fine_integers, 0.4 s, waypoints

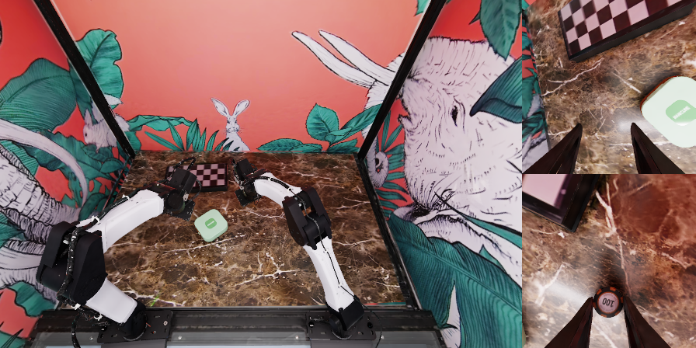R 457 -7 21, 31 18 -93, 52 -85 1, 39. L 350 235 115, 41 24 -88, -16 -93 -32, 61. Camera -105 -49 869, 64 -2 -77, -1 -100 2
45725,-709,2067,-28938,-8121,-5380,3874,35033,23467,11457,-27754,3251,-5596,6131

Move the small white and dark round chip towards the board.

46669,846,1832,-28258,-8470,-6261,3478,35222,22865,11907,-28121,3373,-6198,6148
